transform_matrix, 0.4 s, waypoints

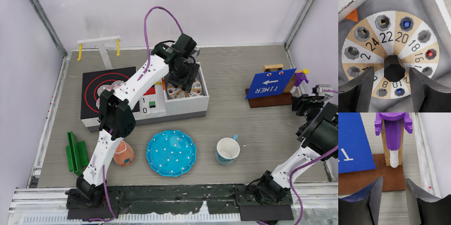R 369 -508 86, 99 0 -13, 0 -100 -1, 32. L 404 -33 139, 35 -29 -89, -47 -88 10, 51. Camera -193 7 938, 51 2 -86, -1 -100 -3
right matrix: 0.128 -0.005 0.992 0.369 -0.014 -1.000 -0.003 -0.508 0.992 -0.014 -0.128 0.086; gripper: 0.032
left matrix: 0.812 -0.471 0.345 0.404 -0.387 -0.876 -0.286 -0.033 0.437 0.098 -0.894 0.139; gripper: 0.051

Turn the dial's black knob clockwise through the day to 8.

left matrix: 0.808 -0.465 0.363 0.409 -0.367 -0.878 -0.306 -0.038 0.461 0.114 -0.880 0.142; gripper: 0.052
